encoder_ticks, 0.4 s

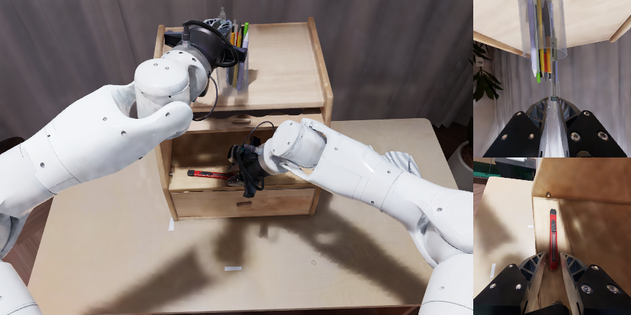R joints -7 -58 -5 -79 47 28 37, 530 28 182, 21 59 -78, 98 -11 18, 25. L joints -17 -51 0 -96 71 -17 -42, 637 37 549, 94 -30 -16, 31 95 4, 10. Camera 9 -3 983, 58 2 -81, 0 -100 -3
1967,1386,1996,1149,2584,2368,2471,25,1851,1466,2053,952,2856,1852,1576,10

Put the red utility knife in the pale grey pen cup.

1964,1380,1997,1156,2587,2371,2469,20,1897,1466,2044,954,2870,1846,1577,0
